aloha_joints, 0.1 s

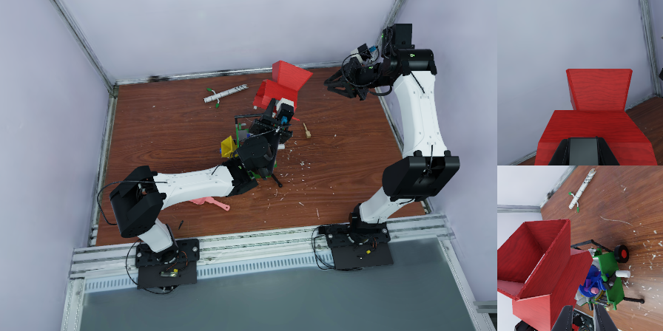R joints -6 89 103 -73 -43 32, 350 -224 326, 43 64 -63, -23 -60 -77, 15. L joints -68 92 60 43 -49 28, 284 -61 339, 94 -31 13, -25 -91 -33, 18. Camera -199 45 936, 46 -2 -89, -9 -100 -2
[-1.189, 1.604, 1.050, 0.751, -0.855, 0.491, 0.21, -0.108, 1.560, 1.798, -1.282, -0.756, 0.553, 0.17]

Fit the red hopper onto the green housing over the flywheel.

[-1.196, 1.591, 1.174, 0.466, -0.980, 0.285, 0.00, -0.055, 1.498, 1.595, -1.116, -0.817, 0.418, 0.17]
